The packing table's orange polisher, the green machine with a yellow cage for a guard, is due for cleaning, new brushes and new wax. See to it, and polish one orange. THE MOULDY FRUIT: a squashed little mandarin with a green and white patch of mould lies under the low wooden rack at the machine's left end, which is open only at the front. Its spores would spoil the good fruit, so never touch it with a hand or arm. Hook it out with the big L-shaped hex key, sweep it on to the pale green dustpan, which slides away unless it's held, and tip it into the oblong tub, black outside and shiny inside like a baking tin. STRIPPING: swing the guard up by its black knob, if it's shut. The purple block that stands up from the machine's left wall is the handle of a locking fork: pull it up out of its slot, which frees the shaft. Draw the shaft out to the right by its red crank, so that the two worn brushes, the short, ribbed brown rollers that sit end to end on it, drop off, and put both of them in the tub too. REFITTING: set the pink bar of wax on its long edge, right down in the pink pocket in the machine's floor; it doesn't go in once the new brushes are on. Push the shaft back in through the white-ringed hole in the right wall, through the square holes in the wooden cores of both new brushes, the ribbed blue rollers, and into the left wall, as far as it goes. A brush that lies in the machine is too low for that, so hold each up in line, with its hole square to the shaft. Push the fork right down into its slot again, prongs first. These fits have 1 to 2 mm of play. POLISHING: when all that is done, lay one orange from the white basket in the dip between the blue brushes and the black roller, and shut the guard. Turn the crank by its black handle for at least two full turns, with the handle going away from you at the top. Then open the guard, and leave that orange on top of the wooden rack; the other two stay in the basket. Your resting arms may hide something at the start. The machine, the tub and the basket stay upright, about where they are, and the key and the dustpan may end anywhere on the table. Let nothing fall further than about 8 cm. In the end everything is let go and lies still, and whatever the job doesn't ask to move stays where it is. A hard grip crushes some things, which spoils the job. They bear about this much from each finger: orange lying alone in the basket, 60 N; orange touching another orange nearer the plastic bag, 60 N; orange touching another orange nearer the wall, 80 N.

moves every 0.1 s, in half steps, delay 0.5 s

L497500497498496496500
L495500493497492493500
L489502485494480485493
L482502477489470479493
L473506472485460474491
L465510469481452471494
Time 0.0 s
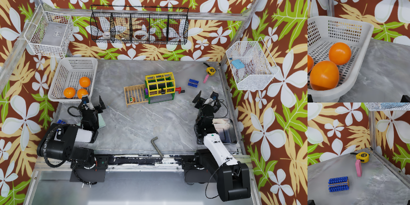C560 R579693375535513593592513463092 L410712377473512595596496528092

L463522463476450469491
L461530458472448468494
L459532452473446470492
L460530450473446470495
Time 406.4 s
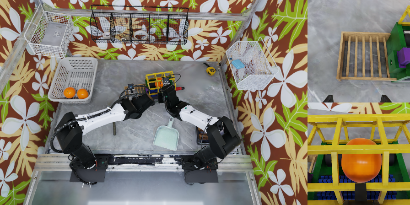C560 R516707390482551584598501520023 L473703372483562577598501520048

R498508494487500495500
R500510494490498496523
R499512492490498498523
R500506496495500498514
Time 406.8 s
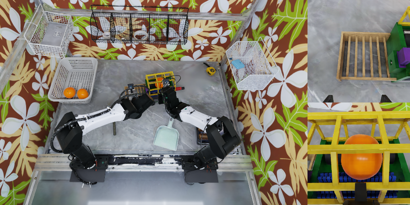C560 R517708390482552584598501520023 L473703372483562577598501520048

R502496499
R503494501
R503492503
R507482491
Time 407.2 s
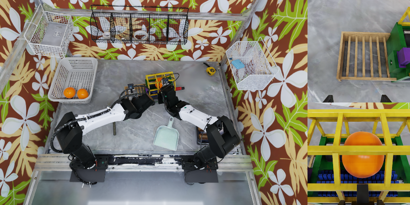C560 R516710389482556580598500522044 L473703372483562577598501520048

R510472478
R519454457499506503500
R528434443500508504500
R530444453500510504500
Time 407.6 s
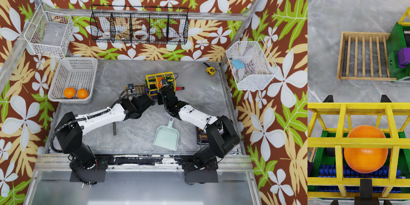C560 R516710389481557580597500523045 L473703372483562577598501520048

R545470473490518508500
R560494493479526513500
R570500506474534520500
R573486513472538527500
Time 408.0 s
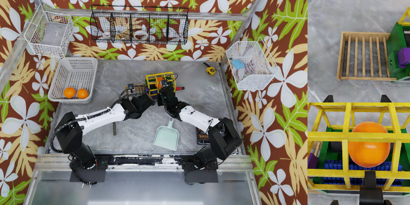C560 R515706384479558579597502524045 L473703372483562577598501520048

R566480514472536531500
R563484511469536535500
R560494510466534533500
R558504509464534534500
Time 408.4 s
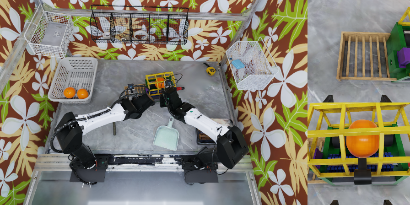C560 R523704381483564575599510513045 L473703372483562577598501520048

R554510510464532532500
R552510511464534534500
R548508512464534534500 L513500501
R547508513464534534500 L525500503
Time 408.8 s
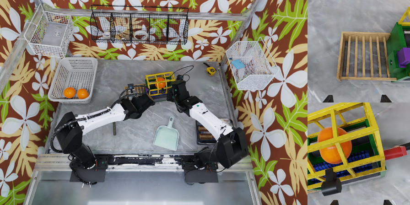C560 R531701384485570570597525495045 L473703372483562577598501520048

R540508514468530533500 L554500506
R538510513469528530500 L583500511
R528508506473524524500 L580504510
R525506507475522523500 L577508509
